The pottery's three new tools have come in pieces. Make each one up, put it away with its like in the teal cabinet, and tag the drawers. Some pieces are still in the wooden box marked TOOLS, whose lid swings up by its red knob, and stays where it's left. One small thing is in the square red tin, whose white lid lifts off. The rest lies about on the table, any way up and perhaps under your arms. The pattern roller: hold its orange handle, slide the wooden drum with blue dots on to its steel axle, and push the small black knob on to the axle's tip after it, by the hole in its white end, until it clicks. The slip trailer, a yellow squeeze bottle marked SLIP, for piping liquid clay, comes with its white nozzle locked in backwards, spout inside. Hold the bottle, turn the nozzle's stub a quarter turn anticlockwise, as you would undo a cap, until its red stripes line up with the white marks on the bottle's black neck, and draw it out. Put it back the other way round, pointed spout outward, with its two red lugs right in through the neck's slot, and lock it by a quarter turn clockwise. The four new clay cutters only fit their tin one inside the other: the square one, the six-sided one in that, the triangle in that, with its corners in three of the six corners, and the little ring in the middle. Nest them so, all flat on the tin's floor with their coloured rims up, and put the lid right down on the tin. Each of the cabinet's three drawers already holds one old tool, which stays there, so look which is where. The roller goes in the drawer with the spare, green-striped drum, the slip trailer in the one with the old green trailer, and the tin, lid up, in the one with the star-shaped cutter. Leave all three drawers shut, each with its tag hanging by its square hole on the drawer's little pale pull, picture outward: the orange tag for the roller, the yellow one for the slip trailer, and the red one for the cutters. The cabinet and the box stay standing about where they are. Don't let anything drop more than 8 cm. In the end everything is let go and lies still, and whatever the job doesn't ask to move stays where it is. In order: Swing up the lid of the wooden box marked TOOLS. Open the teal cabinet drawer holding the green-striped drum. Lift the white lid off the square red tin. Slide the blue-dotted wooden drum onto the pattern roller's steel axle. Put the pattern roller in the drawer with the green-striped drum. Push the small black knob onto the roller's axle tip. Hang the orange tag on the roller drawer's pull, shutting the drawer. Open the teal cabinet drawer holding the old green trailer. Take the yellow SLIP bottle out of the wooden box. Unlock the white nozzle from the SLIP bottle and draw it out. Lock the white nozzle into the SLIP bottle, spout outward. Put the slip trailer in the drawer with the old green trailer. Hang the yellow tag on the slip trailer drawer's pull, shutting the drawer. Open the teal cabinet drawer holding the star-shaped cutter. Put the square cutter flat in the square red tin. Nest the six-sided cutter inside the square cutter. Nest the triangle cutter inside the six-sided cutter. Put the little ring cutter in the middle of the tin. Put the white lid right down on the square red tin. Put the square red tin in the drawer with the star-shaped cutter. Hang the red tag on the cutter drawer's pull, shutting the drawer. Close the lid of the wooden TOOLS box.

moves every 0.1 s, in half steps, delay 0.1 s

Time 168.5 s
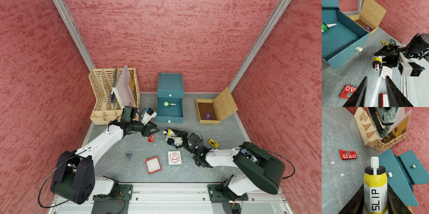C551 R519676343435527571532425558038 L500659338587548513537457418041

R485470512510500508490
R491480507509500505490
R495490502
hold
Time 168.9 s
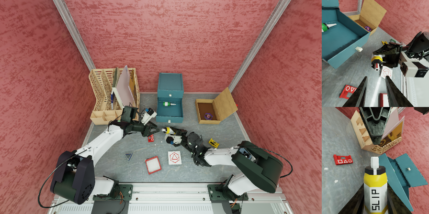C551 R517672344434521572535424554038 L500659338587548513537457418041

hold
hold
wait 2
L516506504503500499500
L527510508504500495500
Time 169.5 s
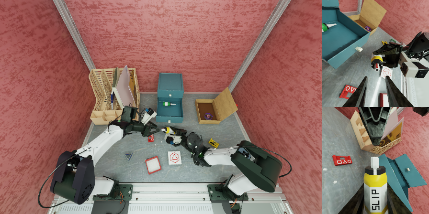C551 R517671344434520572535423554038 L500659338587548513537457418041

L529512508506498496500
L526512512505498498500
L520508514505496498500
L520508514
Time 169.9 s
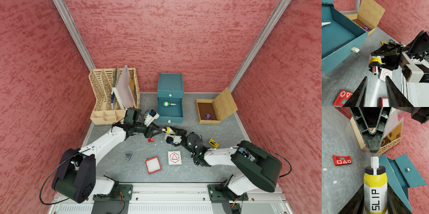C551 R517671344434520572535423554038 L504661337588546512535456417041

L516510510
L516510510
L516508510502498501500
L517508511
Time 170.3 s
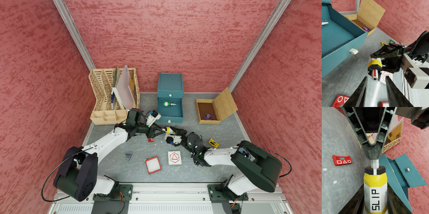C551 R517671344434520572535423554038 L506663337588546513535456417041

L516508510
L509504510
L505500510
L503500510
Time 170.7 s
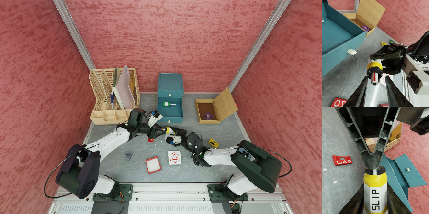C551 R517671344434520572535423554038 L508664337588546512534455418041

L501500509
L502502507
L502502507
L502502505
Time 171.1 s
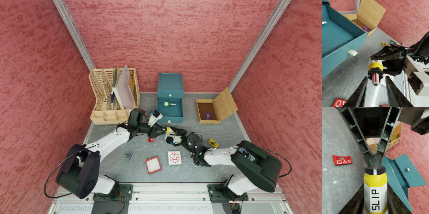C551 R517671344434520572535423554038 L508664338588546513535456417041

hold
hold
hold
hold
